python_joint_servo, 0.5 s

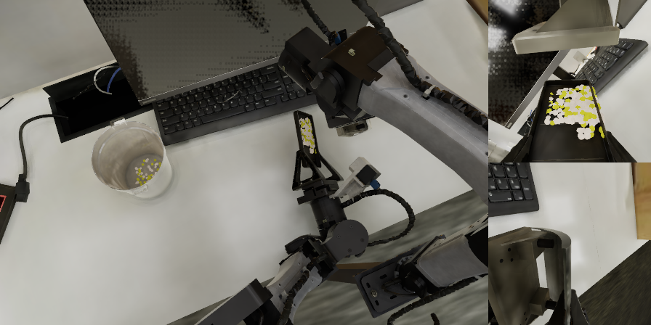R joints 17 100 87 -82 36 31, 316 -317 180, 11 -57 -81, -25 -81 53, 4. L joints -76 153 97 59 -69 54, 287 -214 79, 99 -13 2, -7 -62 -78, 68. Camera 142 -8 761, 26 -11 -96, -39 -92 0
right.servo_j([0.295, 1.741, 1.521, -1.427, 0.620, 0.538])
right.gripper.move(0.004)
left.servo_j([-1.330, 2.679, 1.696, 1.035, -1.201, 0.944])
left.gripper.move(0.068)

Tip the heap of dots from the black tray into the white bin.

right.servo_j([0.146, 1.529, 1.192, -0.955, 0.756, -0.023])
right.gripper.move(0.000)
left.servo_j([-1.300, 2.366, 1.335, 0.997, -1.170, 0.708])
left.gripper.move(0.062)
